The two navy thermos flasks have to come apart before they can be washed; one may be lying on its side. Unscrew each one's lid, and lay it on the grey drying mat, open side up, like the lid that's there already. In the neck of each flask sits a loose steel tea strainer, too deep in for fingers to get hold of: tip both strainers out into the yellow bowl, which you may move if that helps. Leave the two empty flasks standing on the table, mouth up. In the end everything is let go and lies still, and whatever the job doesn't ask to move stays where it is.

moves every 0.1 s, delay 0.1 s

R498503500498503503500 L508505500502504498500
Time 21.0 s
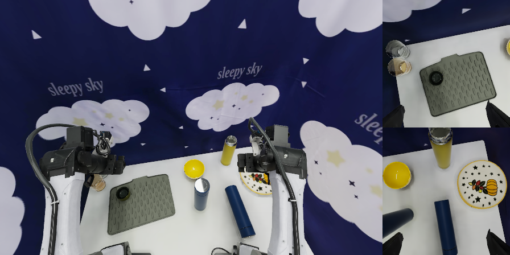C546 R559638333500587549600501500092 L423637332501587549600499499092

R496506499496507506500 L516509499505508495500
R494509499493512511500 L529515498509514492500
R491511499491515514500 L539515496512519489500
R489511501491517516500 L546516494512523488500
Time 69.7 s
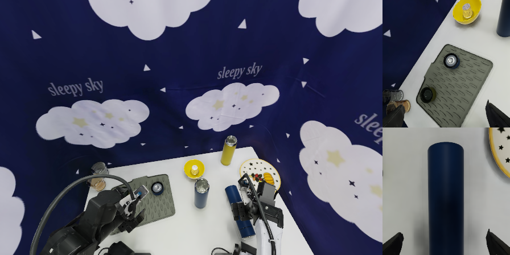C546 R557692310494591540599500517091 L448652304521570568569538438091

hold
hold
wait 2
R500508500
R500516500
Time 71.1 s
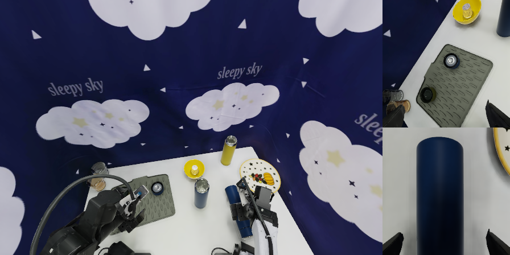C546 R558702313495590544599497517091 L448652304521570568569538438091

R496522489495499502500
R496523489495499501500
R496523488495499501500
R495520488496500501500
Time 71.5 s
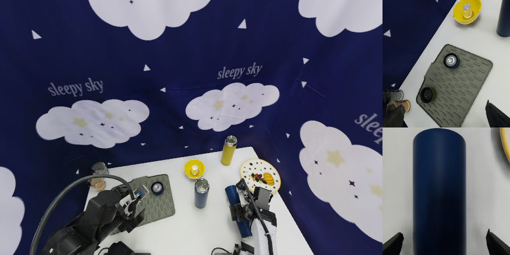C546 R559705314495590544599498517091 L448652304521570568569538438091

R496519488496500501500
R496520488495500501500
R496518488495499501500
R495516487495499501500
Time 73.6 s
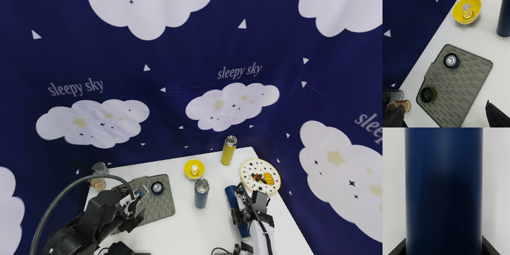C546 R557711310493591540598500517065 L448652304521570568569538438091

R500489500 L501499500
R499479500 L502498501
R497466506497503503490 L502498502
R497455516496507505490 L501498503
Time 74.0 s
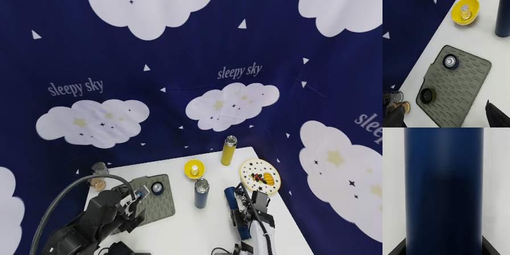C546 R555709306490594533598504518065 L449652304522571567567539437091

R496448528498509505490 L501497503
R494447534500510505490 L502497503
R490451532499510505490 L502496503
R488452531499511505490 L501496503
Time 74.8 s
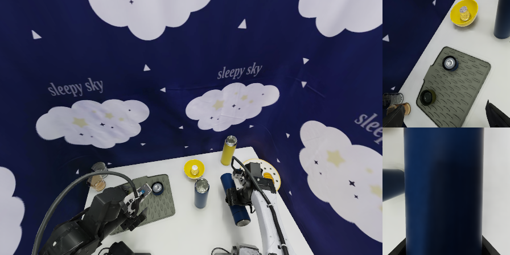C546 R547684318482597518598518505065 L451650306522571567567538436091

R482455531500511505490 L502496504
R479455529500510506490 L502496504
R478455529500510506490 L503495504501498498500
R476456529500510507490 L503494505
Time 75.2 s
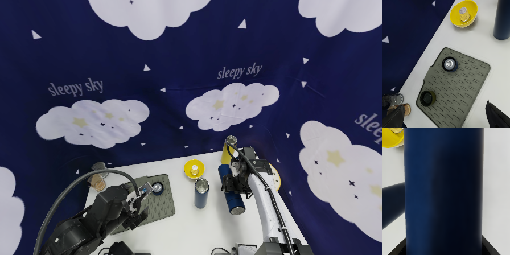C546 R541673325480597513598521497065 L452650306522572566567538436091

R473457528500510507490 L503494505
R471458527499510508490 L504494505
R468460526499510508490 L505493505
R466462526499510508490 L505493506
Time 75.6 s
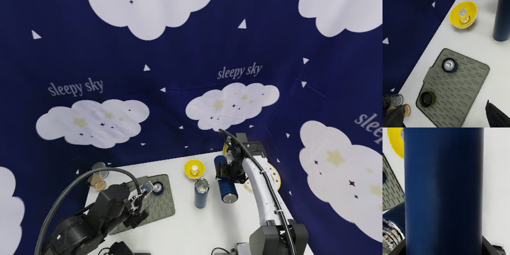C546 R534663332476597509596525489065 L453649307523572566567538436091

R462467523498510508490 L504493506502498498500
R459471521498511508490 L503493506501498498500
R456477518497511508490 L504493506502498498500
R454480515497511508490 L505493506
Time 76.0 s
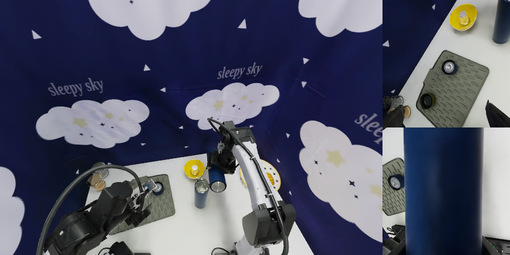C546 R522657338472596505594528482065 L455648308523572566567538436091

R453485512496511508490 L505493505
R452489509495511508490 L504493505502498498500
R452493505494511507490 L504493505502498498500
R452496503493510507490 L504493505502498499500
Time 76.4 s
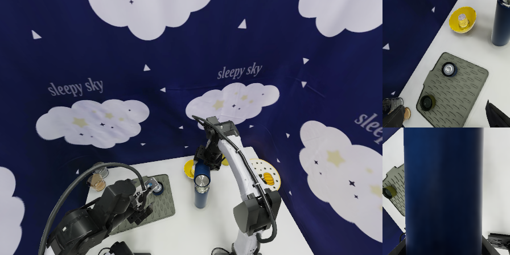C546 R508657341469595500592530473065 L456647309523572566567538436091

R453498500493510507490 L504492506502498499500
R453500499493510507490 L504493506501497498500
R453501499493510507490 L504493505501497498500
R452501499493509507490 L504493505502498498500
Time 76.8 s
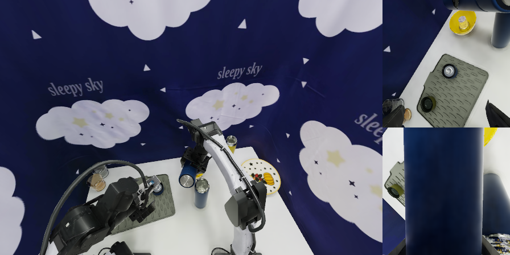C546 R495662339467594492589528464065 L458646310523572566567537436091

R452502498493509506490 L504494505502498498500
R452502497493509506490 L504494505502498499500
R455501496494509507490 L504493505502498498500
R460500496494508507490 L503493505502497498500
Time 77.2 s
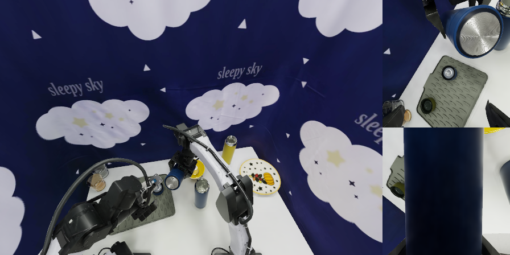C546 R480668337465592485586526456065 L460645311522572565567538436091

R466497497495507506490 L502493504502497498500
R476495498497505505490 L501494503502498498500
R477493500499505505490 L501495503502498498500
R479491501499504506490 L501495503502498498500
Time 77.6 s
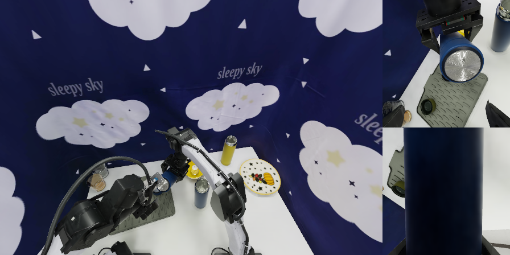C546 R475670335463591481584524451065 L461644311522572566567538436091

R478492500499504506490 L501495503502498499500
R479493500499503506490 L501495503502498499500
R480491500500503505490 L500495503502498498500
R481491499499502505490 L500496503502498498500
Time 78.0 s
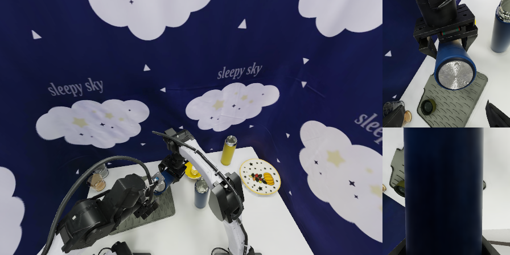C546 R472671335462590480583523449065 L461644312522572566567538436091

R481492500499502505490 L500495502502498498500
R481491500500502505490 L500495503502498498500
R483489501501502505490 L500496502
R485487502502502506490 L500498501
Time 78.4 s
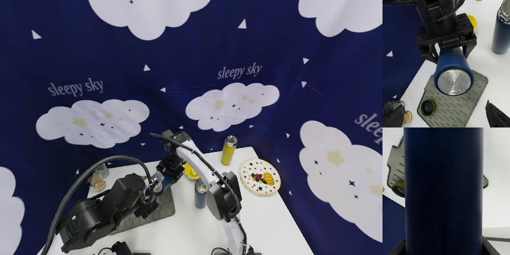C546 R470673334463590478583521448065 L461643312522571567568538437091

R487486503502502506490
R489487503502501505490
R489487502502501505490
R489487502502501505490
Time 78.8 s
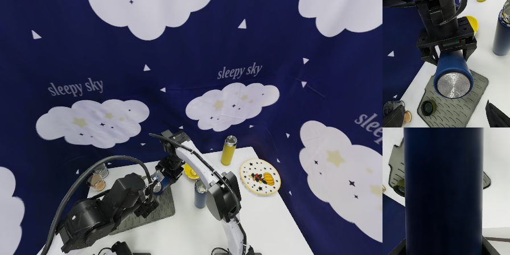C546 R469672334462590479582523447065 L461643312522571567569538438091

R491489501501501504490
R494492500501500503490
R497496501
hold
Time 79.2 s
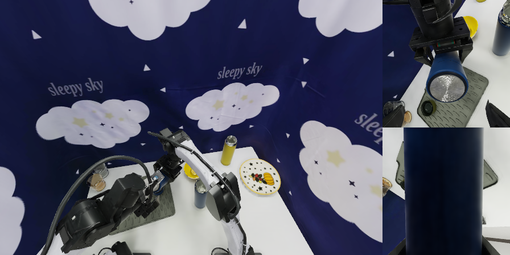C546 R467670334459589480581526447065 L461643312522570567569538438091

hold
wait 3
L501505505
L503510509
L503517510
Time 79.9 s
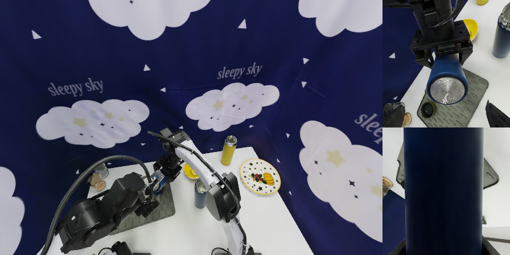C546 R467670334458589480581526447065 L462641314524568570570538439091

L501523510496501503500
L501523510496501504500
L502522509496502504500
L502520506496502504500
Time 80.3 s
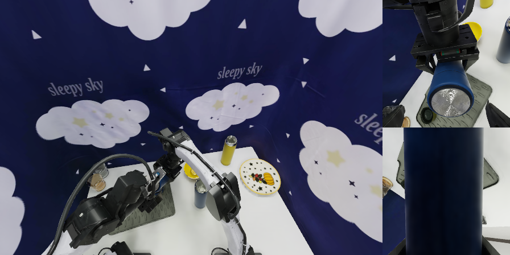C546 R467670334458589480581526447065 L463645318523568570571538440091

L501519505496502503500
L501517505497502503500
L501518505496502503500
L501518504496502503500
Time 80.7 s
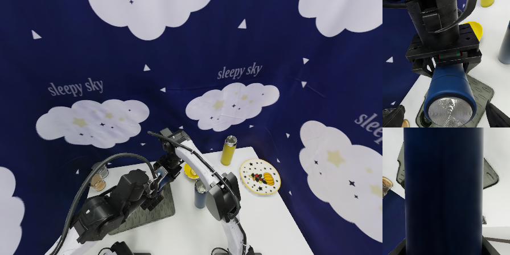C546 R467670334458589480581526447065 L464647320523568570570538440091

L501518504496501503500
L501517504496501503500
L500515503496501503500
L499514502496501502500
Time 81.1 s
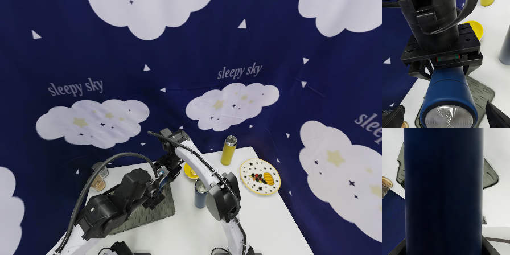C546 R467670334458589480581526447065 L464649321522568569570538440091

L498512500497501502500
L498512500497502502500
L499512500497502502500
L499512500497501503500
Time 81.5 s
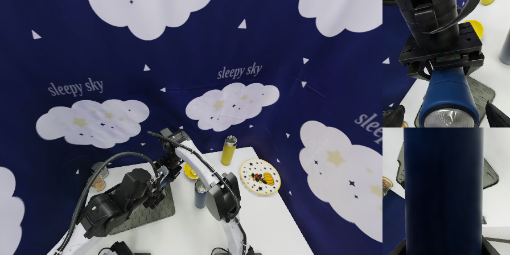C546 R467670334458589480581526447065 L464650321522569569570538439091

L500508499498501502500
L499505499
L500503499
hold
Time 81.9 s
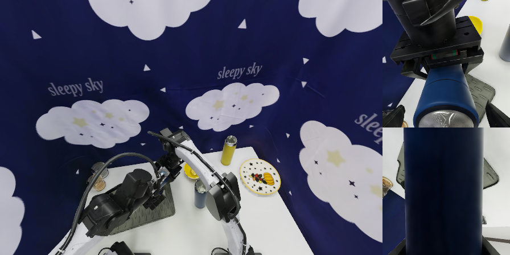C546 R467670334458589480581526447065 L464652321522570568568538438091

hold
hold
L499500500500500500460
L499500500500500500460
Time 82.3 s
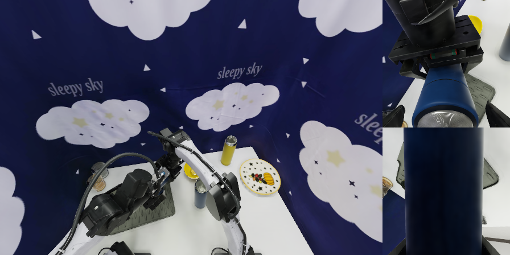C546 R467670335458589480581526447065 L464652321522570568568538438070

L500500500499500500460
L500500500500500500460
L500500500500500500460
L499500500500500500460
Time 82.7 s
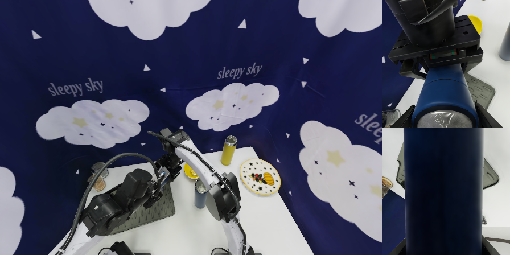C546 R467670335458589480581526447065 L464652321522570568568538438064

R500501501 L499500500497491491490
R501502502 L500500500494482482490
R501503503 L500500500489467468490
R502503504 L500499500486455456490
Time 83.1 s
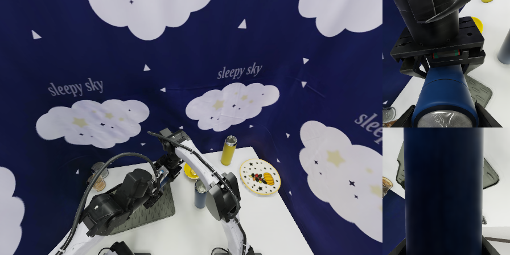C546 R466670335458589480581526447065 L464652321522570567578528445064

R502504504 L500499500484448449490
R502504505 L501498500484445446490
R502504505 L501498499484446447490
R503505505 L501498499484448448490
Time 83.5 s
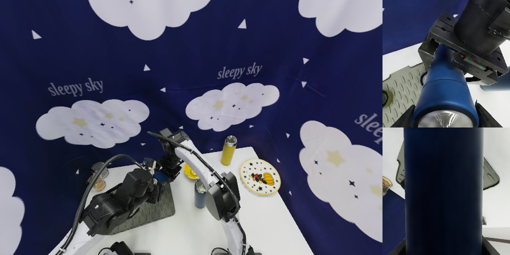C546 R466671335458588479581526448065 L464652321521570568597479490065

R503505505 L502497499485451450490
R503505505 L502497499486453452490
R503505505 L503496498490467466490
R503505505 L502494496494480478490
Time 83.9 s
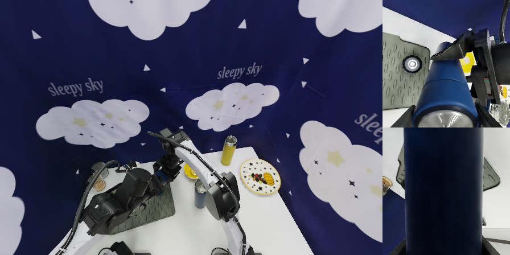C546 R466671335458588480582527449065 L463653321520570569574443536065

R503505504 L501489492497491488490
R503503504 L500484489499496493490
R504502504 L501485490500498495490
R504501503 L502486491501499496490
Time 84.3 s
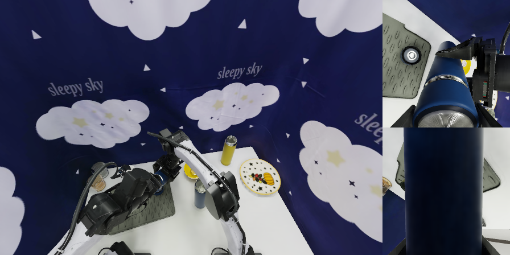C546 R466672335458588479582527449065 L462652319520571568566439544065

R504501503 L502486490501500497490
R503501502 L501485490
R503501502 L500486490
L501483493502500497490
